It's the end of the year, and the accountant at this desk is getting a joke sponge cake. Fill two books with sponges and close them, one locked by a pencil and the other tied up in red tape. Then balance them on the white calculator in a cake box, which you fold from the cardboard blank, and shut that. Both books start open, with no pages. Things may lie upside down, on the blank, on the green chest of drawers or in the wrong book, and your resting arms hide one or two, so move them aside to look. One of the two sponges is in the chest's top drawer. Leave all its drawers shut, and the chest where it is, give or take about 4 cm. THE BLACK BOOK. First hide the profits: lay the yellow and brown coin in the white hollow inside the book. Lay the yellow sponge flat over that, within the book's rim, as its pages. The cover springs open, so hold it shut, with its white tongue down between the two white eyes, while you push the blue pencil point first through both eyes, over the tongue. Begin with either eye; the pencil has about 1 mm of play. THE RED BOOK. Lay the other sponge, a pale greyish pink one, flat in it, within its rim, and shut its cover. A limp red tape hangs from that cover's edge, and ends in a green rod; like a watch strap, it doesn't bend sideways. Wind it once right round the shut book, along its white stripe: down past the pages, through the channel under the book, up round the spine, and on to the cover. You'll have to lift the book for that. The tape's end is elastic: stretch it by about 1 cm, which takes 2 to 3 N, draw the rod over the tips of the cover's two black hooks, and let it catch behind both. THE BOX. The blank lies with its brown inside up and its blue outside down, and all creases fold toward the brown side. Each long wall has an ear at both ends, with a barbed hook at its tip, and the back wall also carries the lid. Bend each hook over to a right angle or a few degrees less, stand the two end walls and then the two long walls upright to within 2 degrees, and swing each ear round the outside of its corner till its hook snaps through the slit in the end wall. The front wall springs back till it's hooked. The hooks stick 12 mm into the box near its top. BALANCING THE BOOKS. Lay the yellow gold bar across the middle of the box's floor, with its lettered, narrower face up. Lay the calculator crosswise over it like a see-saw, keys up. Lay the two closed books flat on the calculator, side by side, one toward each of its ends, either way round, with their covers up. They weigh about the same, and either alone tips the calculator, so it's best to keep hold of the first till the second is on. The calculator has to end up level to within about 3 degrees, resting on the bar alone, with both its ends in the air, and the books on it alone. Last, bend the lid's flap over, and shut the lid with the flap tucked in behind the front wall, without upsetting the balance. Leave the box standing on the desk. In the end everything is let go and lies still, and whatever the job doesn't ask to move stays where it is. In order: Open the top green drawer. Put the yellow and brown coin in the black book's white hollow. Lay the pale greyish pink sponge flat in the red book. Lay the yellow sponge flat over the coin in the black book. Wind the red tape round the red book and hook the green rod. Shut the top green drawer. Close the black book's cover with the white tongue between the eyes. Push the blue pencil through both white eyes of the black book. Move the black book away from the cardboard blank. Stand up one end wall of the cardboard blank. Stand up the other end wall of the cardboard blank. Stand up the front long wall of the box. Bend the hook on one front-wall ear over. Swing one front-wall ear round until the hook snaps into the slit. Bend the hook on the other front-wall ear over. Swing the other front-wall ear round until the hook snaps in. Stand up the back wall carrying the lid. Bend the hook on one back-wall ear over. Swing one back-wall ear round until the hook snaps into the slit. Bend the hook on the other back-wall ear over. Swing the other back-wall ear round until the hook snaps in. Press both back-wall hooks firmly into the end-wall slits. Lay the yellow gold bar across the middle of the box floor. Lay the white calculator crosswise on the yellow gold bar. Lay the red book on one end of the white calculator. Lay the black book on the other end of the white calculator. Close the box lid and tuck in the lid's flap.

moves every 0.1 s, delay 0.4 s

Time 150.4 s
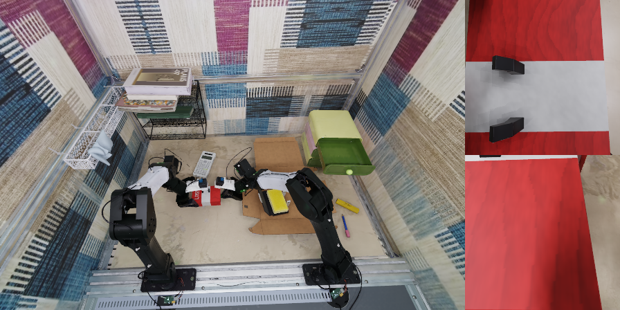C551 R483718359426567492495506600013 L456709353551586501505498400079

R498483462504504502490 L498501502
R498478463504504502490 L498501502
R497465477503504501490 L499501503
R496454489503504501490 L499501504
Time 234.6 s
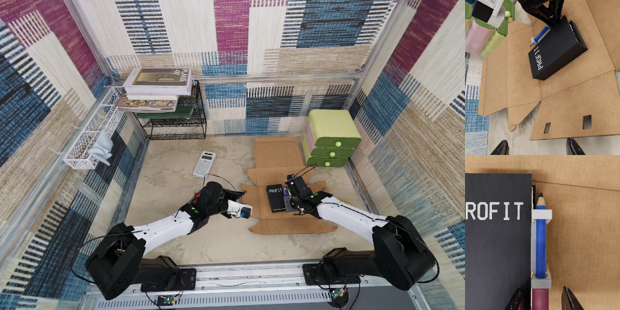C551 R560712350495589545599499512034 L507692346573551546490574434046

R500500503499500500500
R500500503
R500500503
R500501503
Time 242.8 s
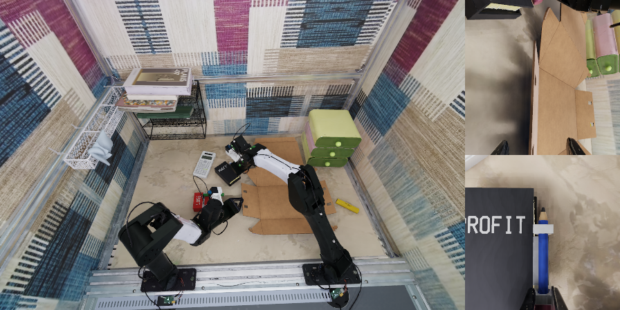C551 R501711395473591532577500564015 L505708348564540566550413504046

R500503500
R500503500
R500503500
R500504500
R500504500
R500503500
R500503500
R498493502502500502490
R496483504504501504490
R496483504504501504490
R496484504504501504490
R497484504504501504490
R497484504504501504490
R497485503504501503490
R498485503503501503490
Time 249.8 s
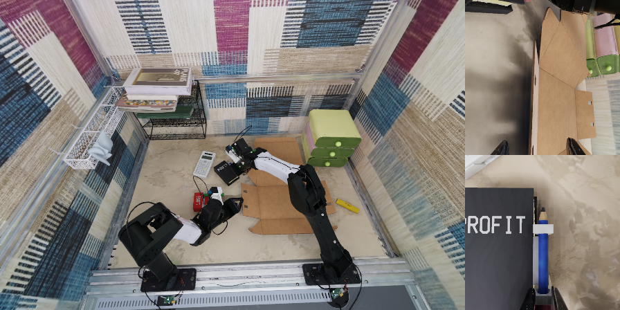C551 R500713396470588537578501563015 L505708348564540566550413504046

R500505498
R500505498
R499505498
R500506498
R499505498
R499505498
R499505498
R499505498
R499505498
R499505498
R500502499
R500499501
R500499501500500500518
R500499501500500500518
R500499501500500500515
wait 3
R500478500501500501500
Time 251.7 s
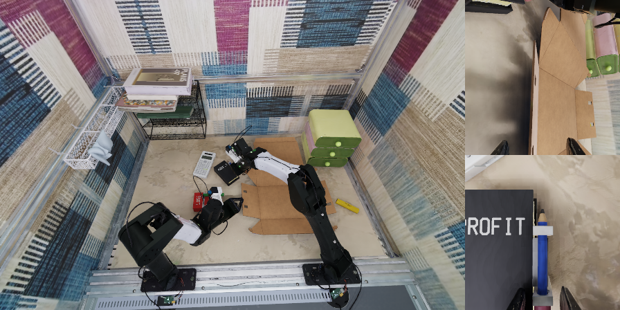C551 R499713397469588537578501563031 L505708348564540566550413504046

R500456500502500501500
R501447499
R502445497
R504464493
R505483491
R505501491497499498500
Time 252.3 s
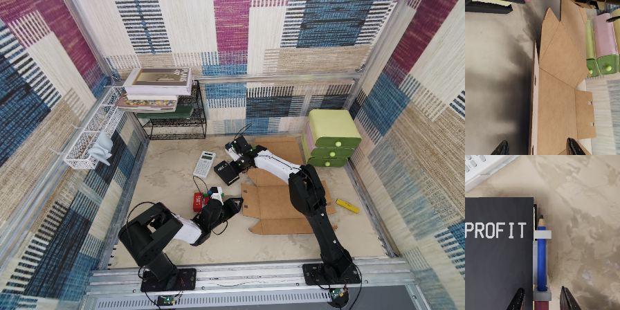C551 R499708398469587538578500563031 L505708348564540566550413504046

R504507492497499498500
R503509493497499498500
R503512493497500498500
R503514494497500497500
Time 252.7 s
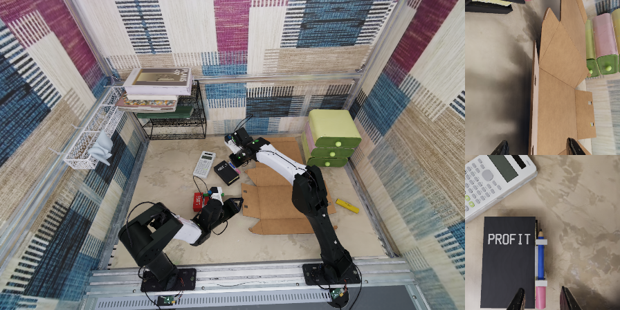C551 R498697398467586540578500563031 L505708348564540566550413504046

R503516494496500497500
R502516495497499497500
R502516494497499498500
R502516494497499498500
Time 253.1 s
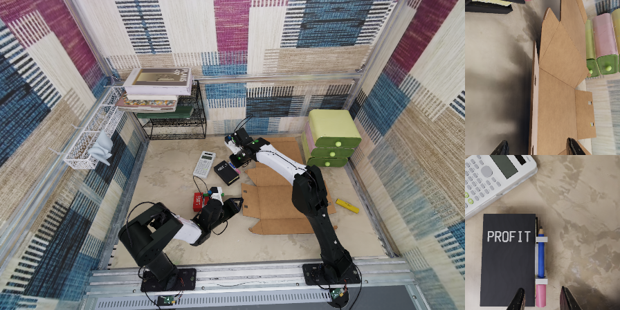C551 R499698398468586539578500563031 L505708348564540566550413504046

R502515495497500498500
R501511496498500498500
R500510497
R500510497
R500510497
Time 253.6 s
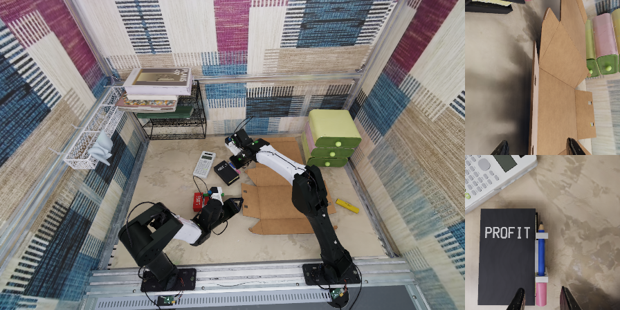C551 R499699397469587538578500563031 L505708348564540566550413504046

R501510497
R501510497
R501510497
R501510497
R501510497
R501510498
R501508498
R501506500
R501506500
R501506500
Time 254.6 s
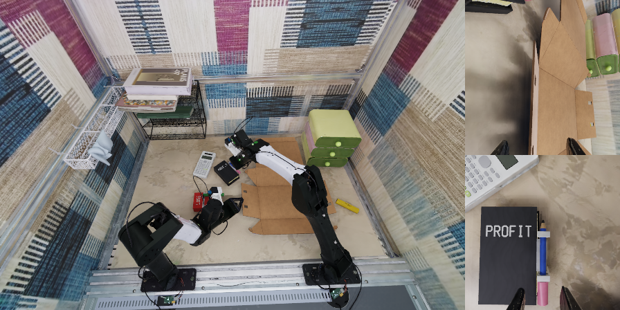C551 R499700396469587537577500563031 L505708348564540566550413504046

R501506500
R501506500
R501506500
R501505500
R501502500
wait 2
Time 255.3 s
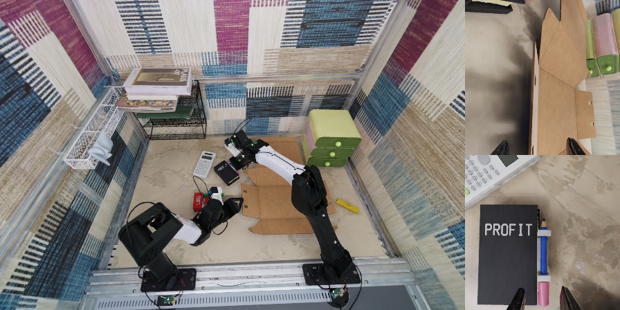C551 R499701396469588537577500563031 L505708348564540566550413504046

R501493499499500500500
R501484499498500499500
R516473493499502504500
R532463488501505509500
R555469477499509512509
R564462480502513516509
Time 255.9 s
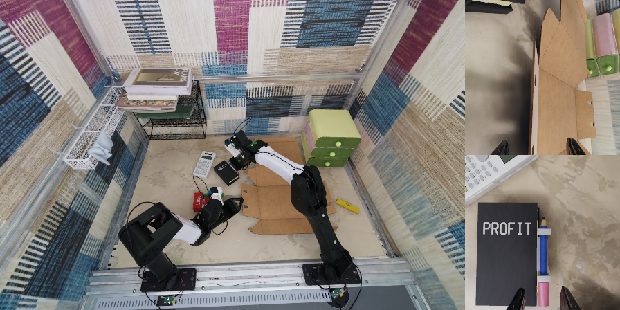C551 R499702396470588536577500563031 L505708348564540566550413504046

R566459486505514519505
R562465486506514519500
R559472483505512519500
R558477481503511518500
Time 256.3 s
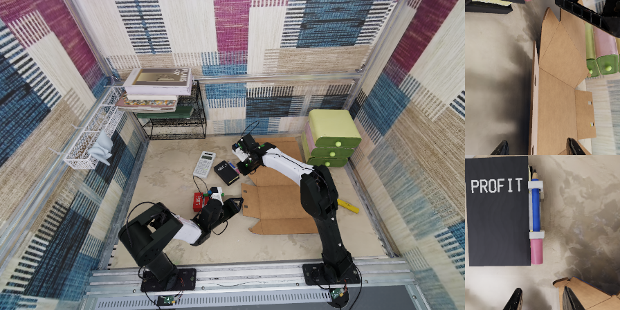C551 R511702387472591530580505559037 L505708348564540566550413504046

R559477480503510518500
R560477480504509517500
R560480474502508516500
R559484469499507515500
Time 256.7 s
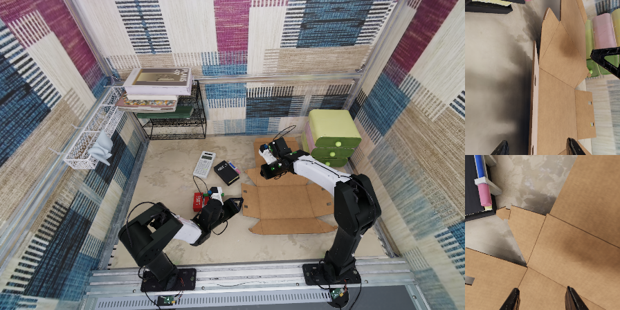C551 R536699380467588535588516544040 L505708348564540566550413504046

R558485468499506515500
R558488465498505516500
R558488466498504516500
R556488467498503516500
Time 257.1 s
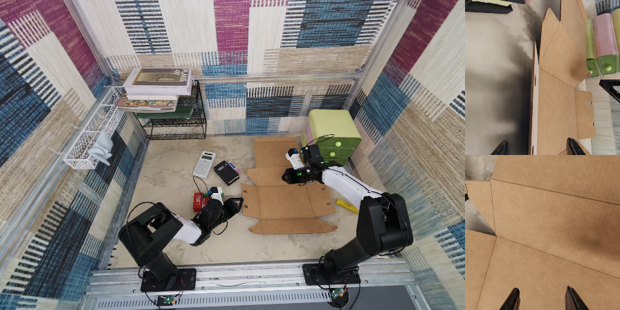C551 R560697372462584539592529528040 L505708348564540566550413504046

R554493468499503516500
R553497470499503516500
R538512477500501515500
R522524483501500513500
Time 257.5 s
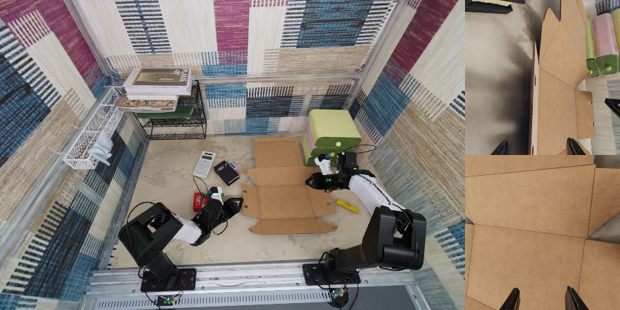C551 R585696364458581542590541511040 L505708348564540566550413504046

R504522490503498510500
R496517494504498509500
R496503500506498506500
R497495503506499504500
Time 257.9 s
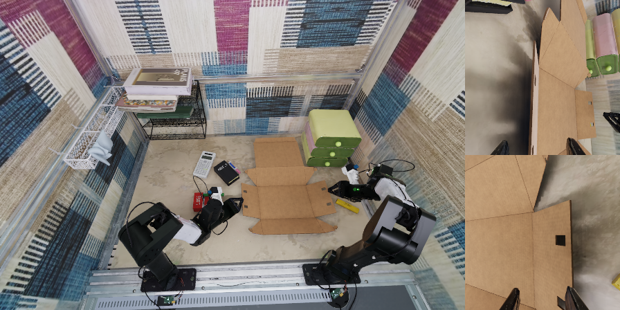C551 R606701356453577543585553498040 L505708348564540566550413504046

R498489503505499502500
R498487502504499501500
R498488501504499501500
R498488501504499501500
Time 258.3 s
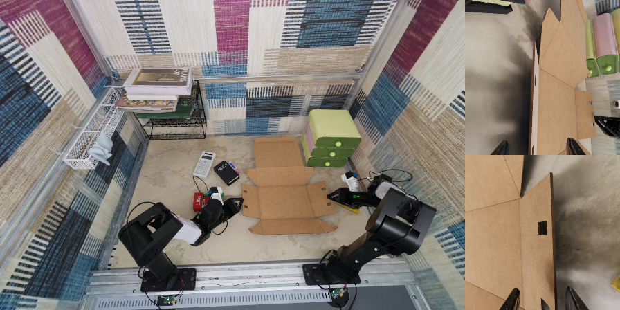C551 R606708353448575541582558497040 L505708348564540566550413504046

R499488501504499501500
R498488501504499501500
R499488501504500501500
R498488501504499501500
R499488501504500501500
R498488501504499501500
R499488501504499501500
R498488501504499501500
R498488501504500501500
R498488501504499501500
R499488501504500501500
R499488501504500501500
R499488501504500501500 L500499500
R498488501504499501500 L500498499501500500500
R498488501504499501500 L500498499
R498488501503499501500 L500498500
R498488501503499501500
R498488501503499501500
R498488502504499501500
R498488502504499501500
R499489502504500501500
R499490502503500501500
R499491502503500501500
R499491501
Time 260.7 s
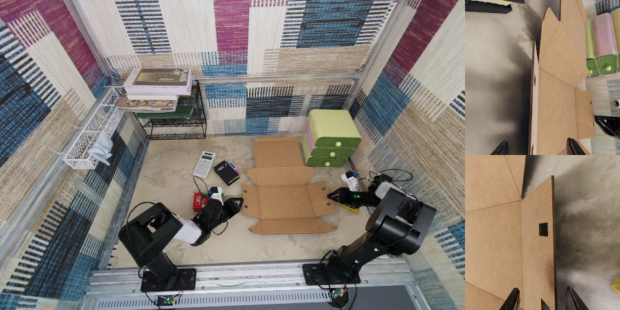C551 R606708354448575542582558498040 L505708348564540566550413504046

R499491501
R499492501
R499492501
R499492501
R499492501
R499492501
R499493501
R499495501
R500497501
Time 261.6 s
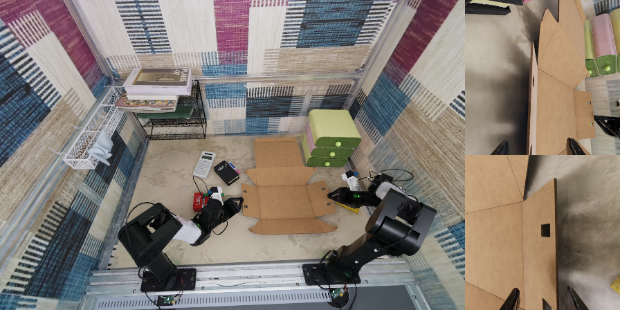C551 R606707354448574542582558499040 L505708348564539566550413503046

hold
hold
hold
L507505506
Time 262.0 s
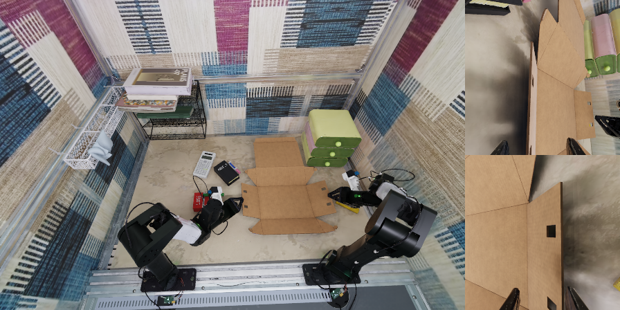C551 R606706354447573544581558500040 L505708348564539566550413503046

L514509512501501500500
L514509512
L516510514
L515508513
L515508513
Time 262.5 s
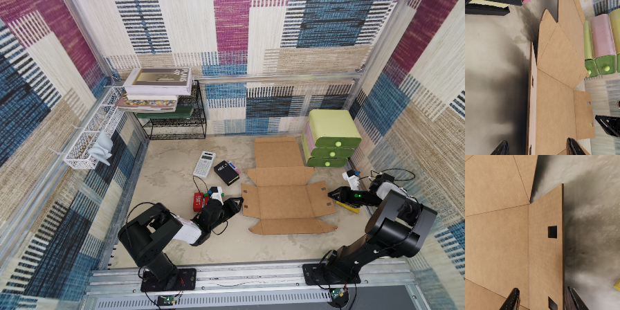C551 R606705354447573544581559500040 L506708348564539566549413503046

L513510511
L511509510
L510508509
L509508508
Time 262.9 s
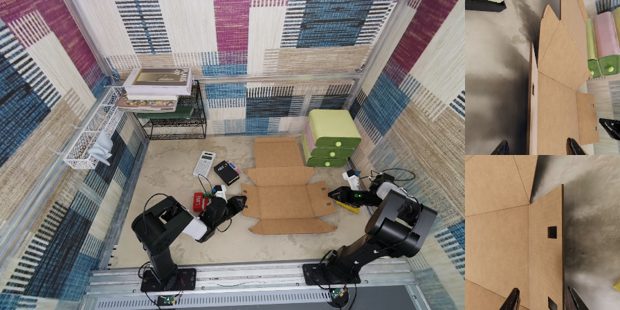C551 R606705354447573544581559500040 L510711352565539566550413502046

L509508508
L508508507
L506507505
L504506503
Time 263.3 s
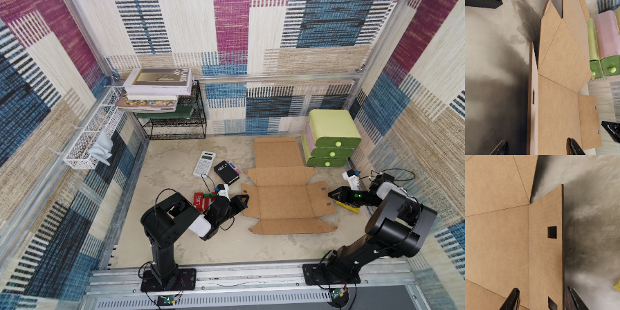C551 R606705354447573544581558500040 L512713354565538566549413502046

L501505502
L499505501498500501500
L499506501
L499506501
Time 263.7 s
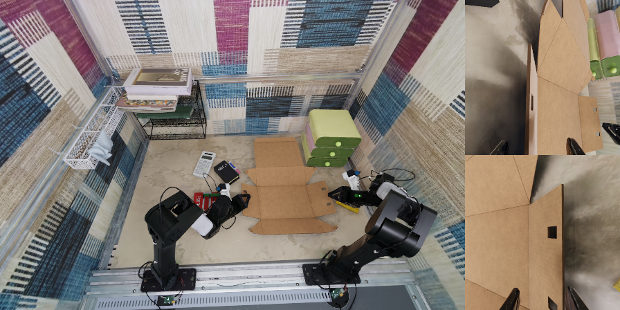C551 R606705354447573544581558500040 L514714355565538566549413501046

L499506500
L499506500
L499506501
L499506501
L499506500
L499506500
L499506501
L499506501
L499506500
L499506500
L499506501
L499509500497501502500
L500512499496501502500
L500512499496501502500
L500511499496501503500
L499508500497500502500
L499505501498500501500
L499504502
L499504502
L499504501
L500504501
L500504500
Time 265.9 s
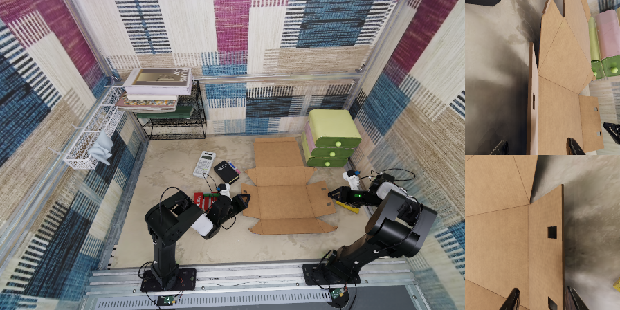C551 R606705354447573544581558500040 L514714355565539566550413502046

L500504500
L500504501
L501504500
L501504500
L500504500
L500504501
L500504501
L500504500
L501507500
L501509500497501502500
L501509500497501502500
L501509500497501502500
L501506500498500501500
L501503501499500500500
L500502501
L500502501
L501502501
L501502501
L500502501
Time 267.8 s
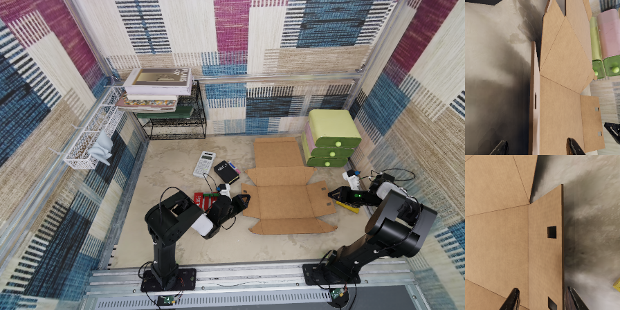C551 R606705354447573544581558500040 L514714355565539566550413502046

L500502501
L500502501
L501502501
L501502501
L501502501
L501502501
L501502501
L501502501
L500502500499500500460
L500503500499500500460
L500503500499500501476
L500503500
L500503500
L500503500
L500503500
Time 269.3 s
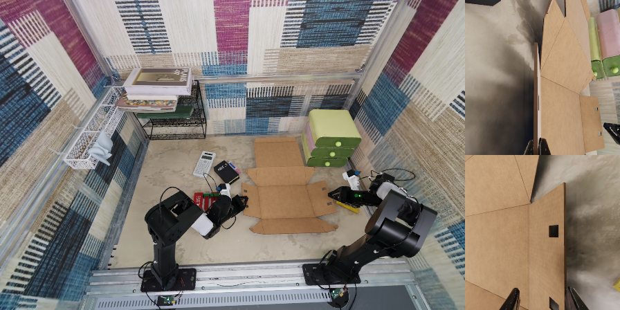C551 R606705354447573544581558500040 L514714355565539566550413502003

L500503499
L499503499
L499503499
L499503499
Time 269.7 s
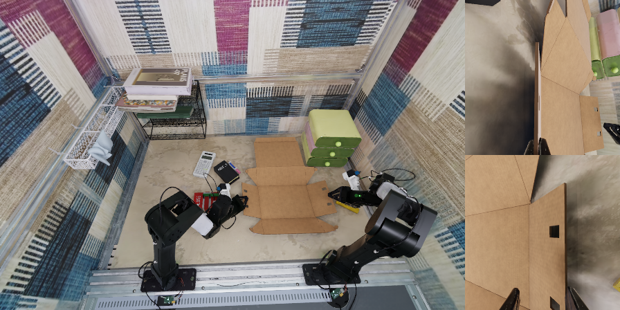C551 R606705354447573544581558500040 L514714355565539566550413502003

L499503499
L499503499
L499503499
L499503499
L499503500
L499503500
L499503500
L499503499
L499503499
L501496500501500504499
L502489502502499508498
L502487502502499512499
L501485500503499514499
L499489498502499515499
L497493497501499517499
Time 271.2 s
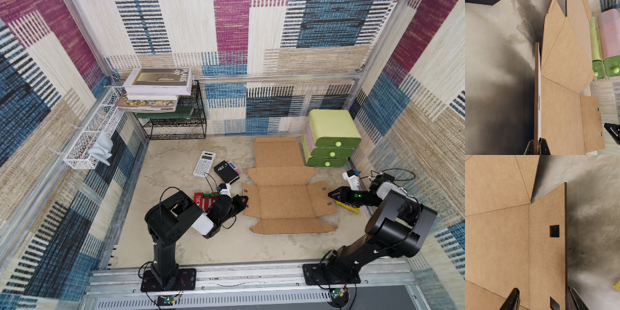C551 R606705354447573544581558500040 L514714356564540565551414503003

L497496496501499518499
L496497496502499519499
L495498495502499519499
L495497496502499519499
